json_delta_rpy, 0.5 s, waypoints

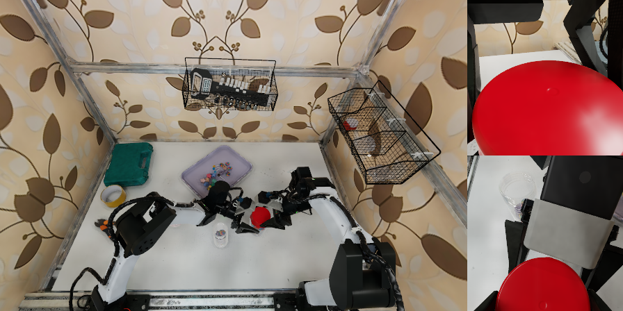R 248 -171 154, -1 74 -68, 100 -1 -3, 67. L 248 -164 100, -34 -93 -17, -94 34 4, 73. Camera -61 -50 850, 64 -3 -77, -1 -100 2

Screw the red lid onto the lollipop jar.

{"right": {"position": {"x": 7.6, "y": -4.4, "z": -5.0}, "rotation": {"roll": -3.8, "pitch": -0.2, "yaw": -21.4}, "grip": 0.52}, "left": {"position": {"x": 1.4, "y": -0.1, "z": 4.2}, "rotation": {"roll": -0.7, "pitch": -0.7, "yaw": 0.0}, "grip": 0.56}}
